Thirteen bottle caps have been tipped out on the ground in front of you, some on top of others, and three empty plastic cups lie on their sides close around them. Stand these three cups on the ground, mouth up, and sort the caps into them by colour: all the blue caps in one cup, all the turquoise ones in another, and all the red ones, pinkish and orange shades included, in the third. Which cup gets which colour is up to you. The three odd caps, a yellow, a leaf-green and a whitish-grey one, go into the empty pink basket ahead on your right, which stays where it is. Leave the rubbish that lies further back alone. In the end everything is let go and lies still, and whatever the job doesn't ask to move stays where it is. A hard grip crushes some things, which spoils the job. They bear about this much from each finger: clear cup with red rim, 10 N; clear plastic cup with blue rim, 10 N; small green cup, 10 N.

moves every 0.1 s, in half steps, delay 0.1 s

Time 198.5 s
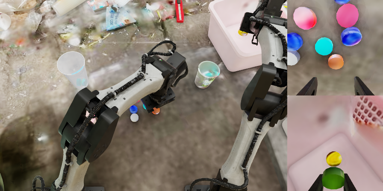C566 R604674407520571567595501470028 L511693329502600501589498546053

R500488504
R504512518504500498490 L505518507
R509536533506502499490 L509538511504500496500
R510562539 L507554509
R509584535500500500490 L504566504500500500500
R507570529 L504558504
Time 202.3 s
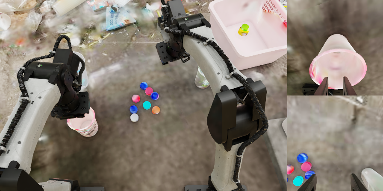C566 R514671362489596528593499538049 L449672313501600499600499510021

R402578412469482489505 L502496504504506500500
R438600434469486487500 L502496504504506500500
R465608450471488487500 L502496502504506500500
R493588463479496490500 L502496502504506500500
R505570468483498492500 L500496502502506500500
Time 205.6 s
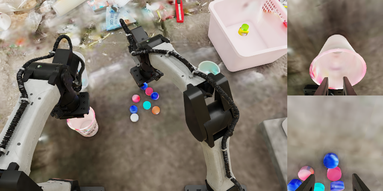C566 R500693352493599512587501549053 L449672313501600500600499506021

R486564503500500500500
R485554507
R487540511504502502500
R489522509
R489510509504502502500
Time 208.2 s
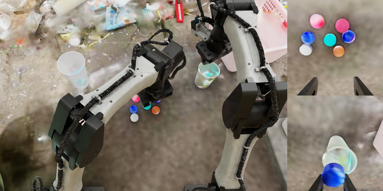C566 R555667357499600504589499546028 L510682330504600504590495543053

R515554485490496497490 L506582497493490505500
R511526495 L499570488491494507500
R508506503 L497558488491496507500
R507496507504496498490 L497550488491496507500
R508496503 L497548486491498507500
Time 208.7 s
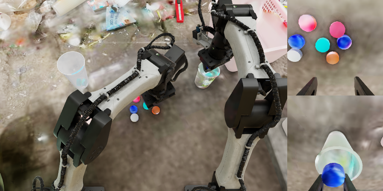C566 R556674355499600498588501548028 L511686332505600505589493546053

R508496501 L495548485491498507500
R508496501 L495548485491498507500
R508496501 L496548484491498507500
R508496501 L496548484491498507500
R508496501 L496548484491498507500
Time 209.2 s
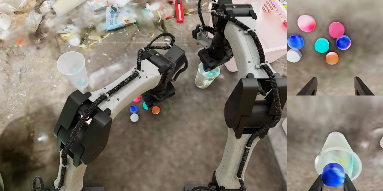C566 R556674355499600498588501548028 L511687332505600505589493546053

R508496501 L496546484491498507500
R508496501 L496544484491498507500
R508496501 L496544484491498507500
R506496501 L496544484491498507500
R506496501 L496544484491498507500
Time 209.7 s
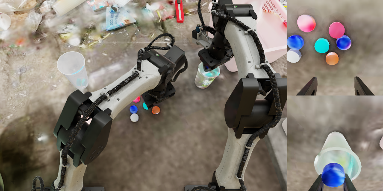C566 R556674355499600499587501549028 L511687332505600505589493546053

R504496500 L496544484491498507500
R504498500 L496544484491498507500
R504496500 L495540487491498507500
R502496500 L497528494493498505500
R504496498 L498512498
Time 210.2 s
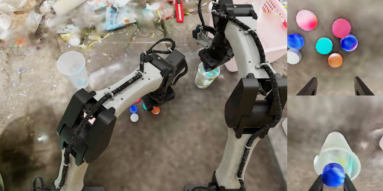C566 R556674355499600499587501549028 L511691330502600502589497546053

R504496498
R504496498
R502496498
R502496498
R502496498
R502496500
R504506504504502498490 L506522505502498498500
R505516511 L511544507504498496500
R505522511 L510562505
R505520513 L506568501
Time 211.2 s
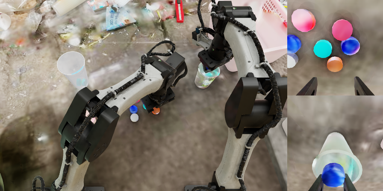C566 R556676355499600499587501549028 L511695330502600502588497547053

R505520509 L506554501500500498500
R504518504 L506540503502502498500
R504510502 L506522505502502498500
R502502502500500500490 L502514500
R502498502500500500514 L500506498500502500467
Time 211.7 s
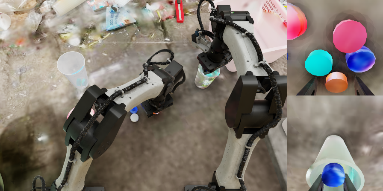C566 R556680355499600499587501549028 L511704330502600502588498547053

R502496502502500500509 L500506498500502502467
R502496502 L498506498498502502483
R502496502 L498504498498502502493
R502496502 L498504498498502502493
R502496502 L498504498500502502493
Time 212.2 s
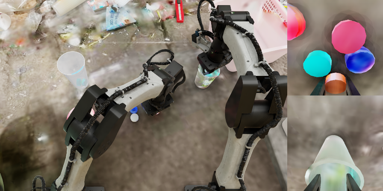C566 R557680356500600499587501549037 L511705330502600502588497547028

R502496502 L498504498
R501466490496502500500 L491474489496502504490
R500434478490502499500 L484444480491504507490
R484398478498506500500 L466402479493514507490
R468382479504510500500 L450364479496524504490
R424434457500512500500 L412358474500532500490
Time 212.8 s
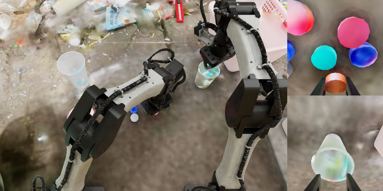C566 R557670357500600503588499548037 L510701328499600499589501546028

R383474439498514502500 L382358471504536496490
R355506420496512502505 L353378460502536498490
R351512424502514502505 L338404447496538504490
R360508434508518503506 L343420439491542507490
R363508439512522503500 L347424437491544505490
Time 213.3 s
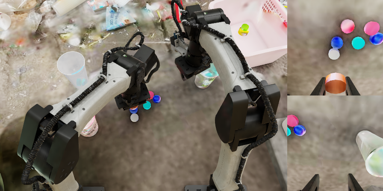C566 R534671343500600496588502547042 L488679325502600502595498532028

R363510437512522505505 L349422438494544503490
R362512435510520505500 L351420436494544503490
R361510437512520505505 L365432445498540502490
R361512437511518507500 L376448452500536502490
R373522444509516507500 L409492461502530502490
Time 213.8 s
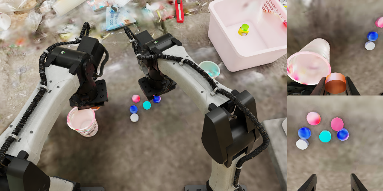C566 R506677329500600497590501544049 L460666319501600503599498517028

R386534453509514507500 L441528468502524502490
R424554473505512507505 L472542473500518500490
R457578486502510502500 L489536491504512500490
R485578493498508498500 L494512503510508499490
R495564493496506496500 L496498504510506499490
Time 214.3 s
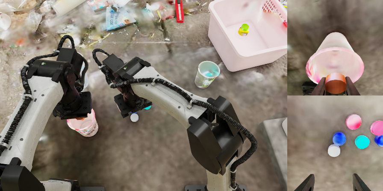C566 R490685320498600500590502543055 L451673313500600497600500509028

R494536497 L496488504510504499490
R494518499 L494486501508504499490
R494512499 L494488501508504499490
R496510498 L494486501508504499490
R498510496 L494486501508504499490
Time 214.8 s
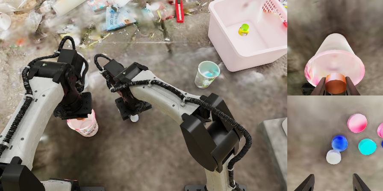C566 R489690320498600500591502542055 L451674313500600497600500508028

R499510494 L494486501508504499490
R499510494 L494486501508504499490
R499510494 L496486502508504499490
R499510494 L496488502508502499490
R499510494 L498490502506502499490
R499510494 L498494502
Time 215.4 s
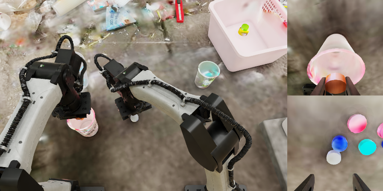C566 R489690320498600500591502541055 L450673313500600499600500507028

R498508496 L500496502
R498504496 L500496502
L500496502
L500496502
L500496502
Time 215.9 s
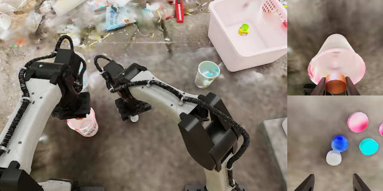C566 R489692320499600499592501540055 L450673313500600499600500507028

L500496502
L500496500
hold
hold
hold
hold
